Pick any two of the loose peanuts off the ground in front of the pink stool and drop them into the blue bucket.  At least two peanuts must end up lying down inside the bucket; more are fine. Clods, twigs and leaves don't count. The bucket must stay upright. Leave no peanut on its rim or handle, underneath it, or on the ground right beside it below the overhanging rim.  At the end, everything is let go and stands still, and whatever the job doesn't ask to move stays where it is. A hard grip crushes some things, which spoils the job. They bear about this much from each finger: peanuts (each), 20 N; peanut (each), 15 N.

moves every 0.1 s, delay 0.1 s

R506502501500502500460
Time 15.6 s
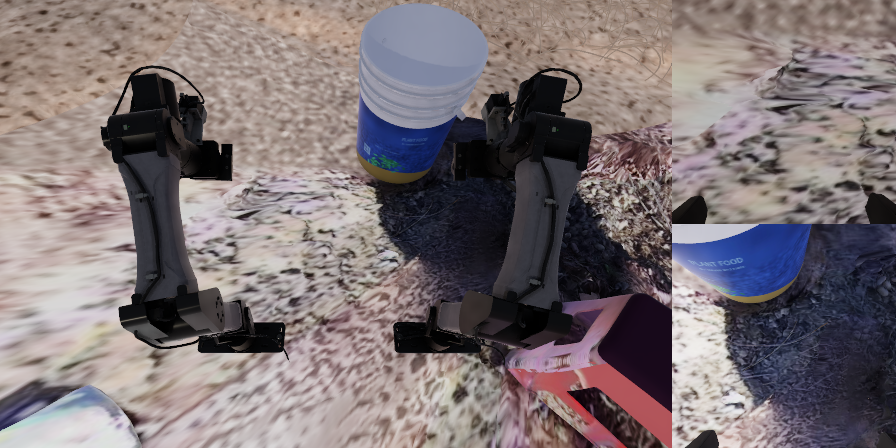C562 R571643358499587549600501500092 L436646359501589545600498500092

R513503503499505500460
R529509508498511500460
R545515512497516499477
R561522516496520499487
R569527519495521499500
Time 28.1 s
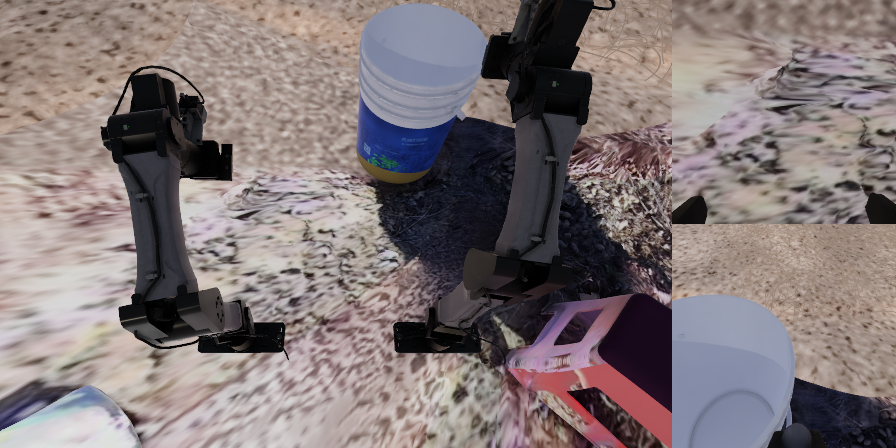C562 R575604400513538592599495488015 L436646359501589545600498500092

R444504561511486503500
R451505557511489503500
R461507550510491503500
R467509545510493503500
R476508537508495502500
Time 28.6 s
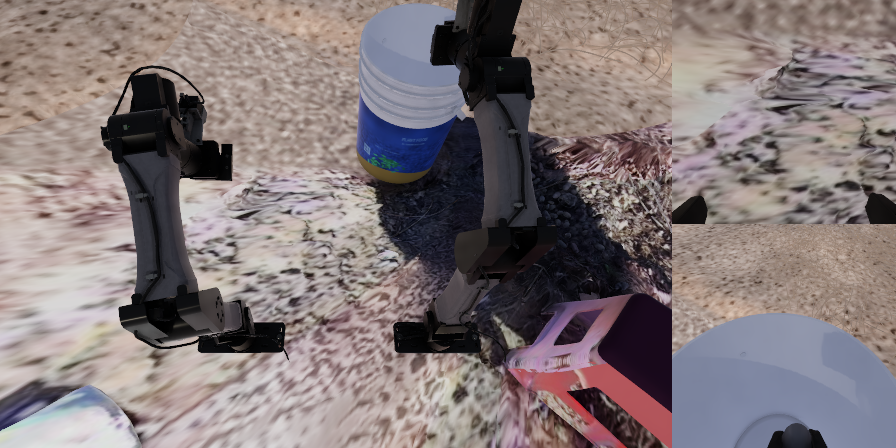C562 R553609417495532594600499506015 L436646359501589545600498500092

R481505530507496502500
R488500524507497502540
R492500520505498501540
R494502518504498501529
R494503517504498501508
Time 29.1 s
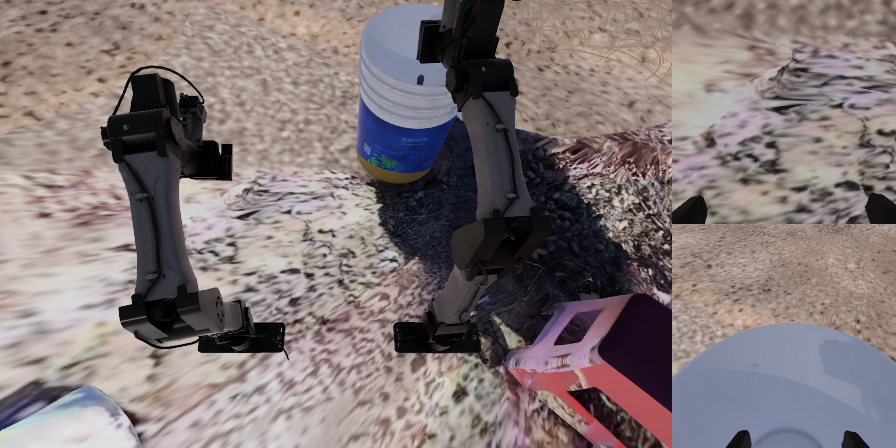C562 R550610420493529595600499507056 L436646359501589545600499500092

R494503517503498501500
R494504517503498501500
R494504514
R495500509
R496496504
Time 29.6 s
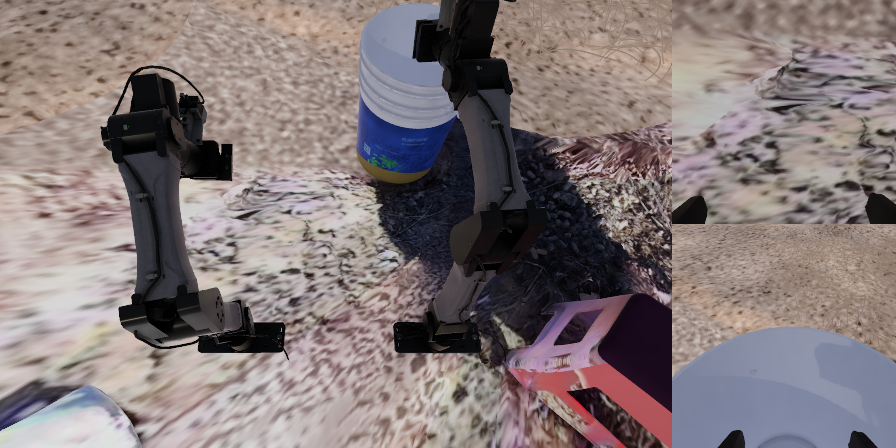C562 R550612424493528596600500508061 L436646359501589545600499500092

R498496501
R498497500
hold
hold
hold
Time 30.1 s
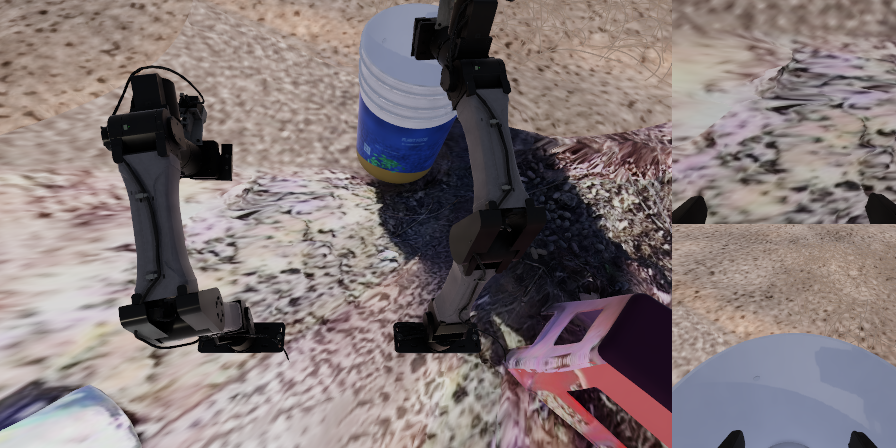C562 R549611424492526596600500508061 L436646359501589545600499500092

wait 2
R505497496499502501500
R509493491498503502500
R522487479497506505500
R535483467495509507500
R550487453493514510500
R564485438492519513500
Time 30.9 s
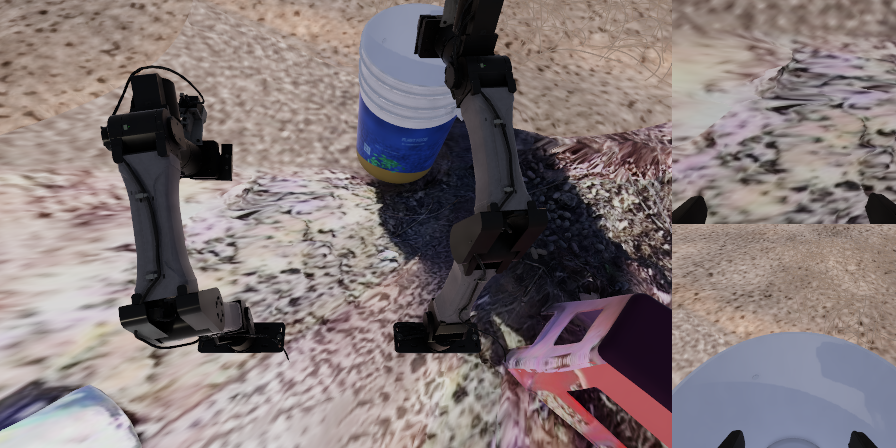C562 R552610422494529596600505505061 L436646359501589545600499500092

R567488427494522514467
R565497424495523515467
R562518430492523516483
R561534438490524517500
R558546444487525518500
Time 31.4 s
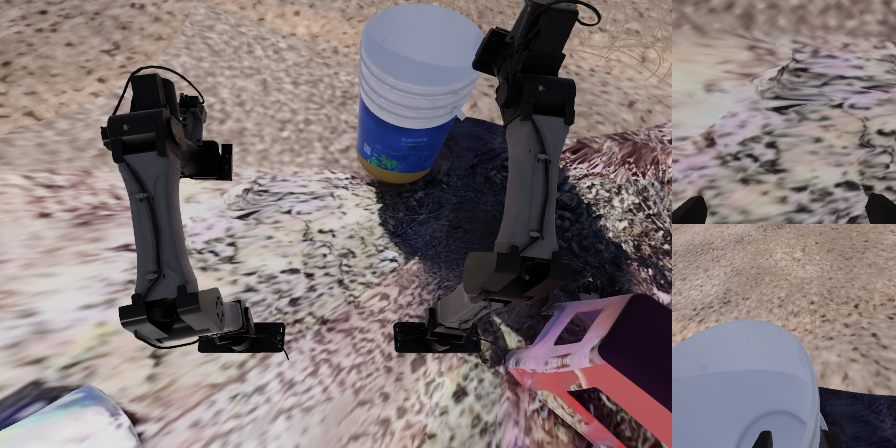C562 R582608399518535592594523473029 L436646359501589545600499500092

R555551445486525519500
R551551445487525520500
R549552444487526520500
R545554445488527521500
R542556446488527521500
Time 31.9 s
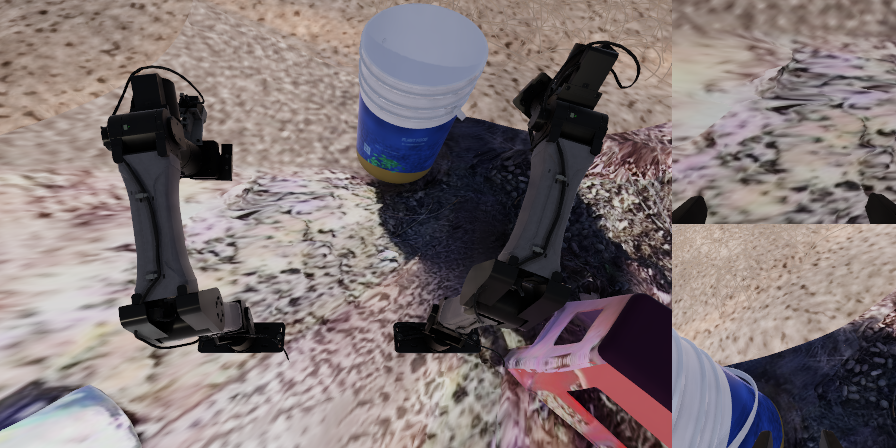C562 R605628383536555575571536440029 L436646359501589545600499500092

R540559447488527521500
R538561448488527522500
R536563451488528522500
R535568455488528523500
R534577458487527525500
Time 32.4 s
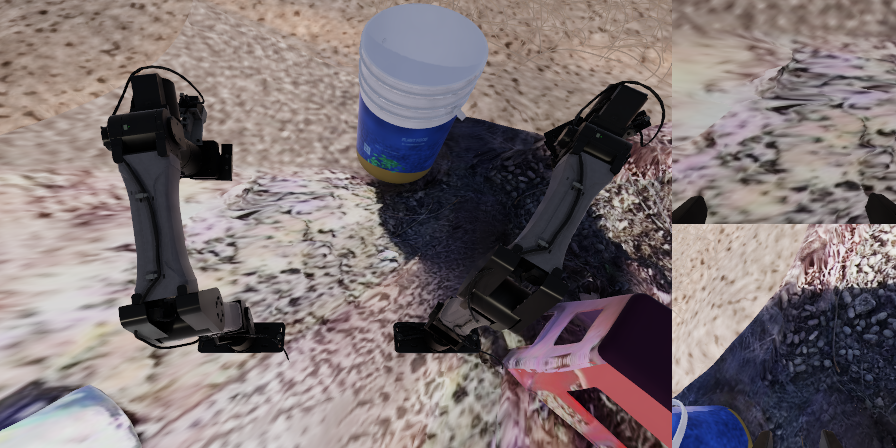C562 R622646369543571556540541418029 L436646359501589545600499500092

R533582458486527526500
R529582459486527526500
R525580460487527526500
R520580462487526526500
R518580462487525526500
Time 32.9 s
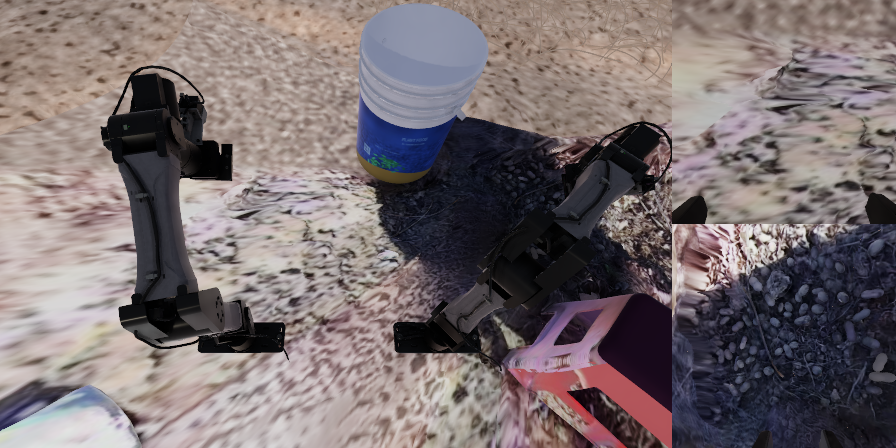C562 R639674359535588532498535406029 L436646359501589545600499500092

R511574466487522524500
R506567470488519521500
R500551476490513516500
R498540480491509512500
R497526483493506509500
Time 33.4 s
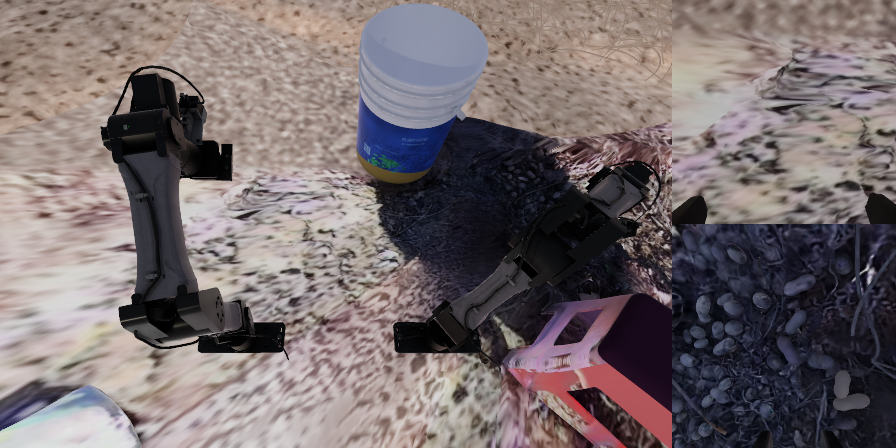C562 R645701352517597514470519407029 L436646359501589545600499500092

R497519485494504507500
R498511486495503505500
R498505487496502503500
R498502487497502503500
R498502487496502503500
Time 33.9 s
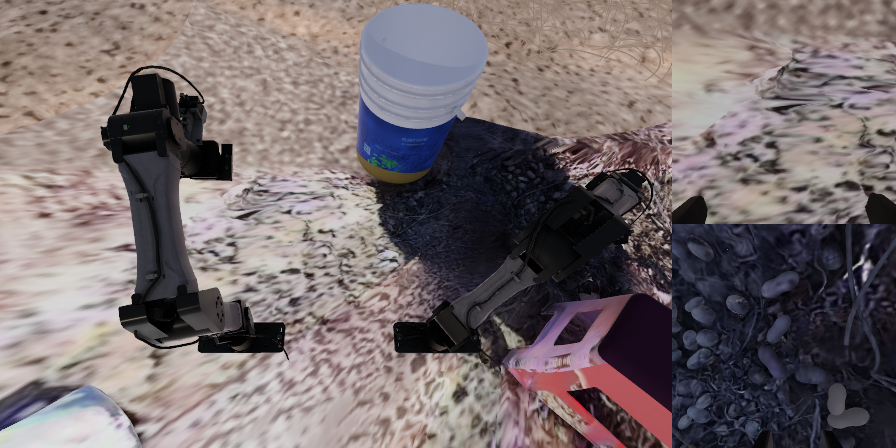C562 R645707351513598512467515407029 L436646359501589545600499500092

R497502486496502503500
R497502486496502503500
R496502487496502503500
R496502490497501503500
R494502493497500503500
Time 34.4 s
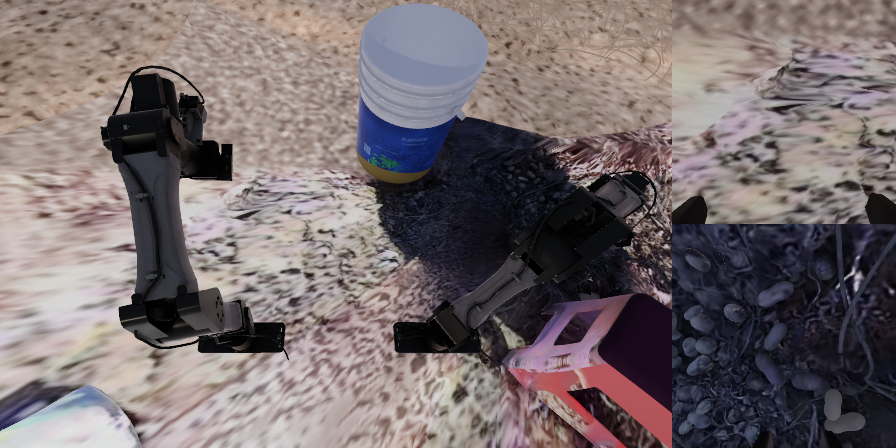C562 R646707349513599511465515408029 L436646359501589545600499500092

R495501494497500502500
R496501496
R498501497
hold
hold
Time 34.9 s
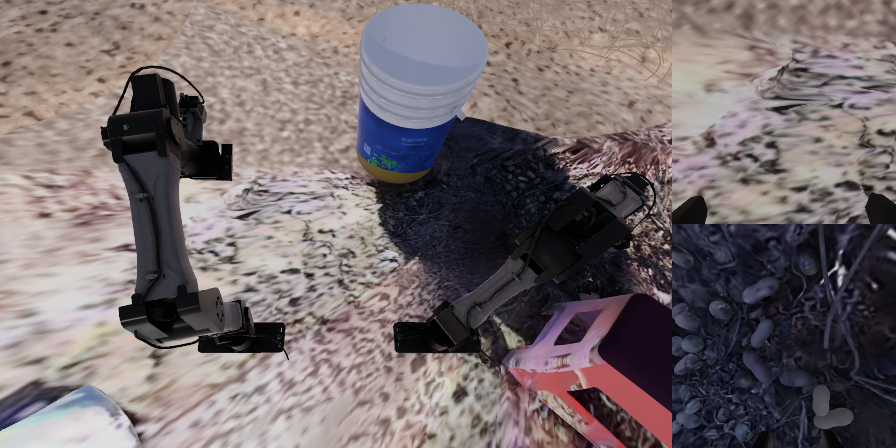C562 R645707348511599509465512407029 L436646359501589545600499500092

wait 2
R497506499498495502500
R495511498496490504500
R494519497495491506500
R494523498495493506500
R495521499496495505500
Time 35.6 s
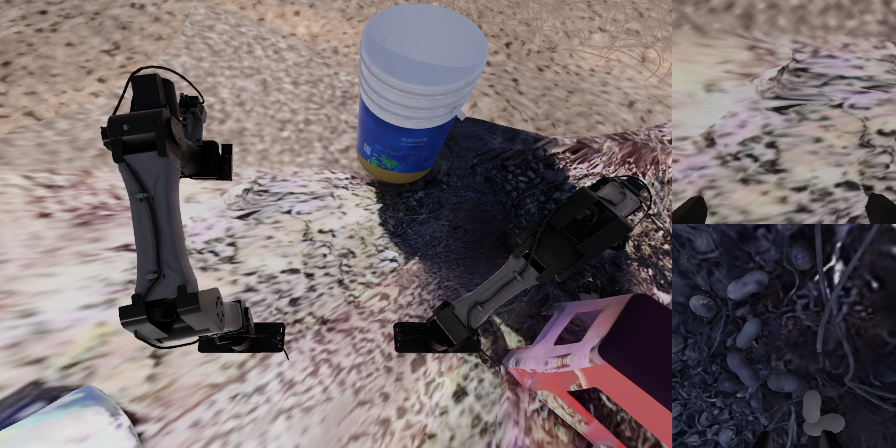C562 R643711347507600505469507405029 L436646359501589545600499500092

R497514500498496503500
R498511500498497503500
R498510500498497503500
R497511500498498503500
R497510500498498503500
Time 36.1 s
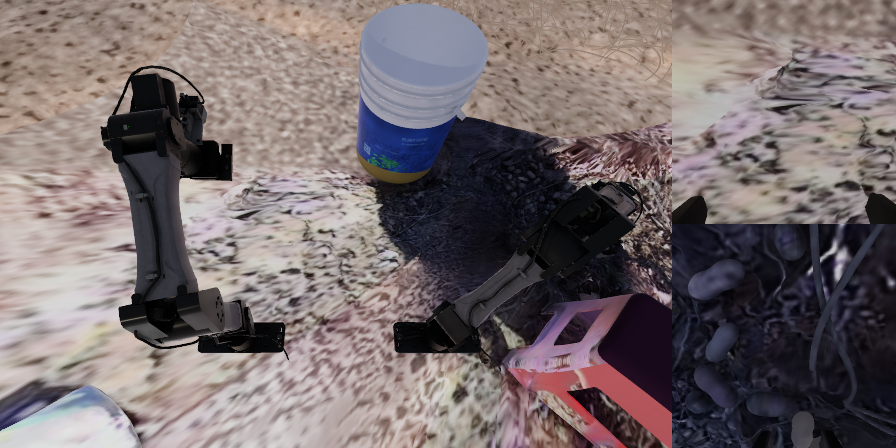C562 R642717346502600502470502405029 L436646359501589545600499500092

R498508500499498502500
R497508500499498502500
R497508500499498502500
R498507500499498502500
R498506501
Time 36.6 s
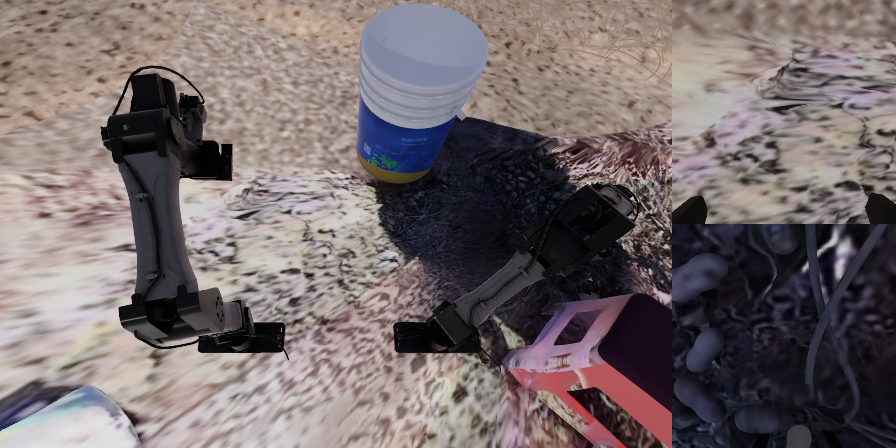C562 R642720345500600500470500405029 L436646359501589545600499500092

R498504501
R499502501
R499502501
R499502501
R499502501
hold
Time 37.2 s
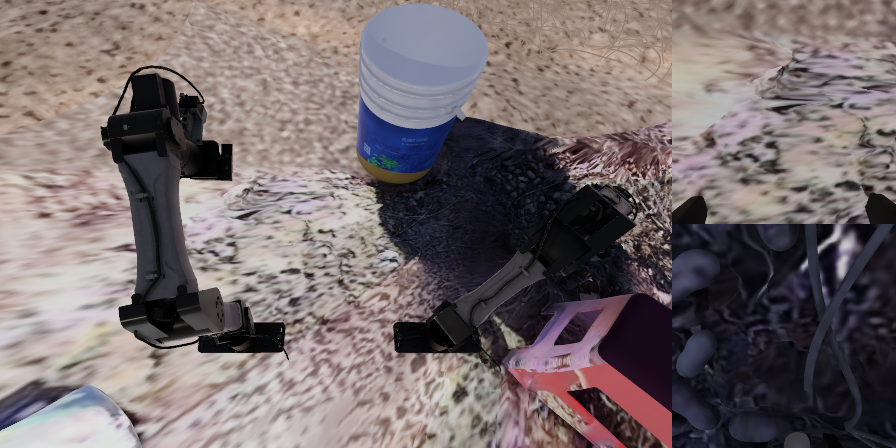C562 R641721345499600500471499404029 L436646359501589545600499500092

hold
hold
hold
hold
R500499501500500500481
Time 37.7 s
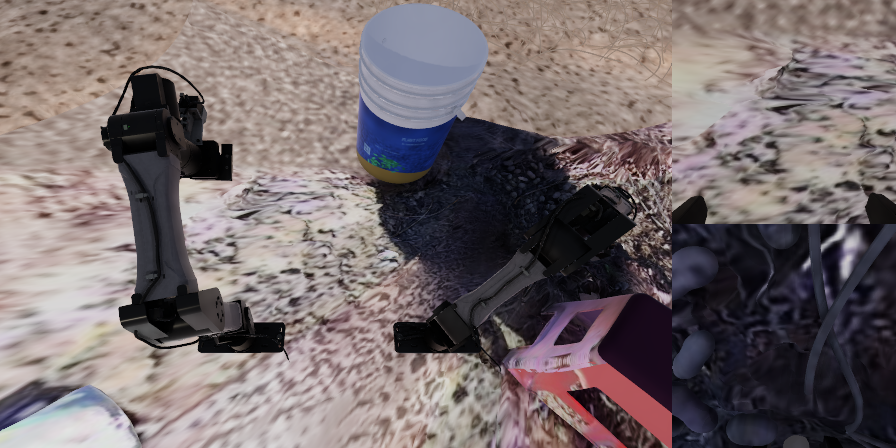C562 R641721345499600499472499404029 L436646359501589545600499500092

R500499501500500500481
R500499501500500500490
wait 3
R500494500
R500488500
R499475501502500498500
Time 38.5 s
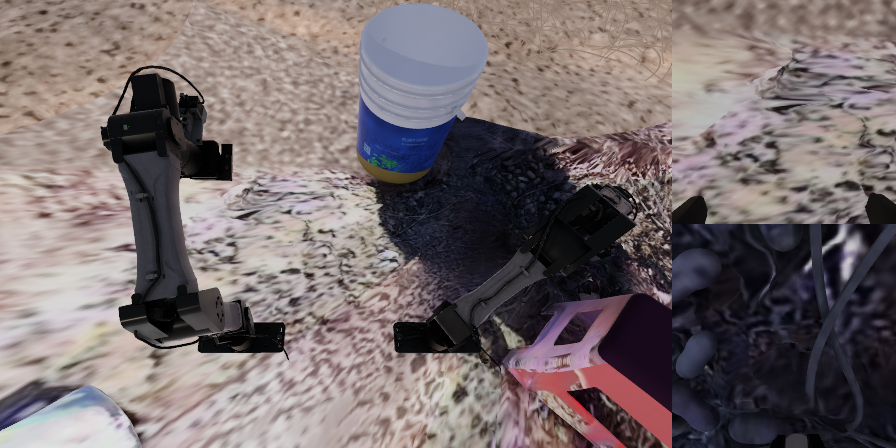C562 R642720345499600499472499404013 L436646359501589545600499500092

R498463501503500497500
R496452502505499494500
R497439505507498490500
R498440507509498488500
R497448508508498488500
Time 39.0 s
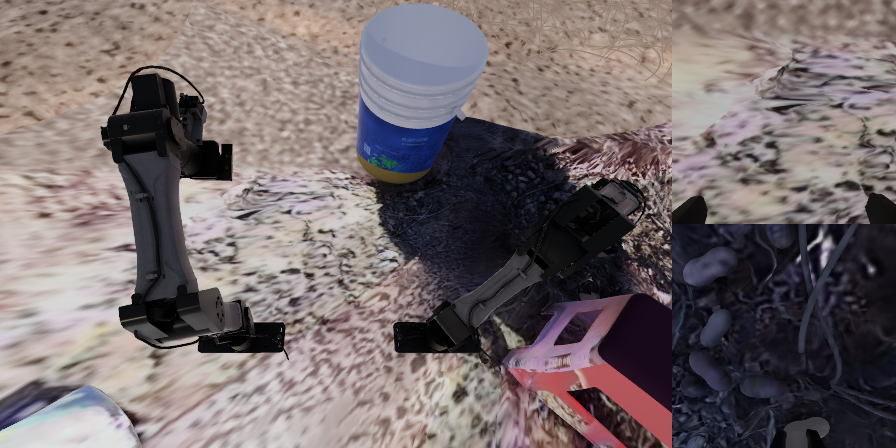C562 R641712345501600501472502404013 L436646359501589545600499500092

R495466506506498492500
R494480504503498496500
R494488501502499498500
R494489501
R495489501502499498500
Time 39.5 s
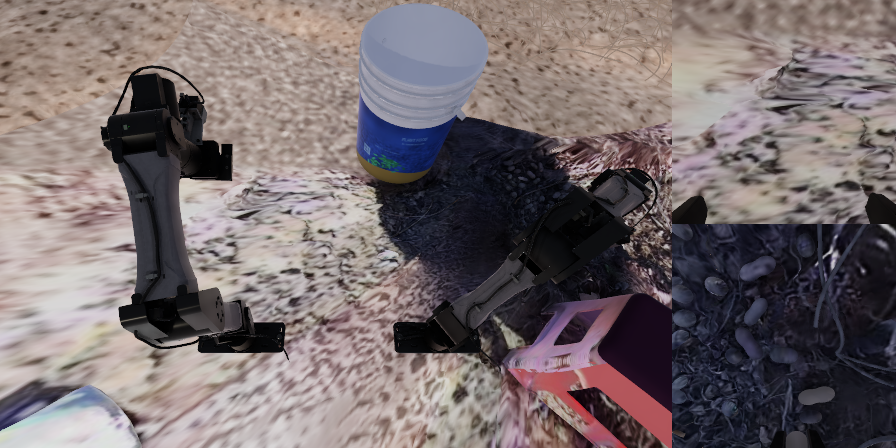C562 R641704347508600506473508404013 L436646359501589545600499500092

R495489501502499498500
R495489501502499498500
R496491501
R497495501
hold
R499503500
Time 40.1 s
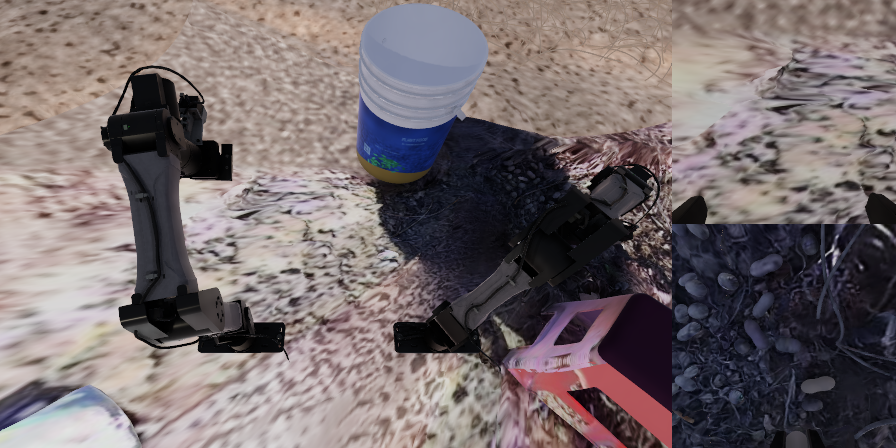C562 R640700347510599508474510404013 L436646359501589545600499500092

R500502500
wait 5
R500495501501499498500
R500488501502498497500
R498469504505494491500
R496449508508490486500
R491429515511485480500
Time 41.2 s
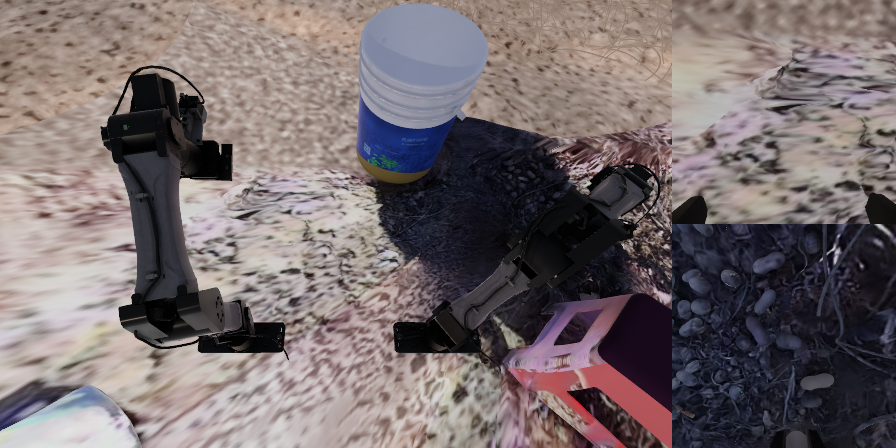C562 R640698347512599510477512403013 L436646359501589545600499500092

R488418521513481477500
R483419526513478476500
R482421529512477476500
R481421533512476476500
R482417537513476475500
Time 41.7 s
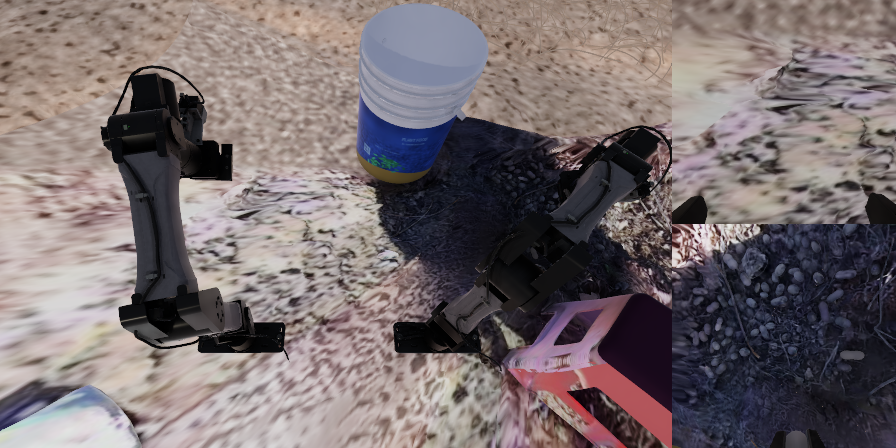C562 R631670355532590530508529405013 L436646359501589545600499500092

R479416539514476474500
R476416540515475474500
R472418542516475474500
R471417544517475474500
R469417548519475473500
